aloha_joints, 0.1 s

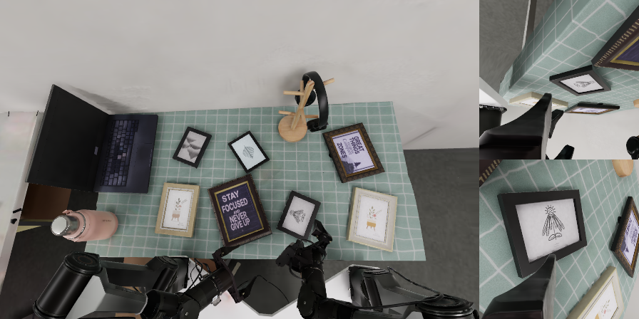R joints 101 85 -26 -54 64 76, 131 -132 136, 72 -9 -69, 60 -42 68, 96. L joints -118 70 -14 74 40 63, 37 63 130, 38 -59 -71, 85 52 2, 96. Camera 153 8 893, 27 10 -96, 4 -100 -9
[-2.052, 1.228, -0.251, 1.294, 0.702, 1.096, 0.97, 1.755, 1.486, -0.452, -0.944, 1.117, 1.327, 0.97]

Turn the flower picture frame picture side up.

[-2.052, 1.226, -0.251, 1.287, 0.718, 1.100, 0.97, 1.746, 1.483, -0.451, -0.946, 1.115, 1.325, 0.97]
